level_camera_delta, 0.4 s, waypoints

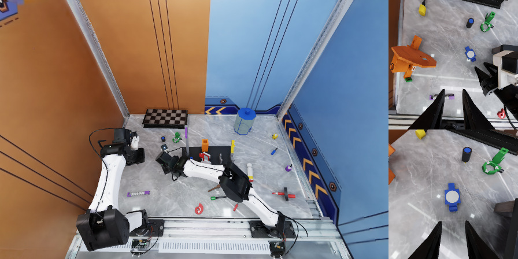R -154 844 456, -32 75 58, 87 0 48, 40. L -277 711 408, 6 91 41, 99 -11 9, 31. Camera 897, -1 77 64, 100 1 0

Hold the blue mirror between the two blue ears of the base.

R496508504500497500508 L500499501500500500501
